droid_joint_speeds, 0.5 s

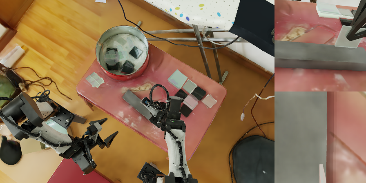R joints 26 89 48 -28 -24 -53, 260 -105 58, 12 52 -85, 99 -12 7, 2. L joints -105 97 37 -12 -80 -85, 90 17 98, 93 -32 -17, -28 -93 22, 78. Camera 112 -111 1038, 18 12 -98, 54 -84 0

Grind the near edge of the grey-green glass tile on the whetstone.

[0.04, -0.01, 0.05, -0.05, -0.01, 0.05, 0.82, 0.00, 0.00, 0.00, 0.00, 0.00, 0.00, 0.17]
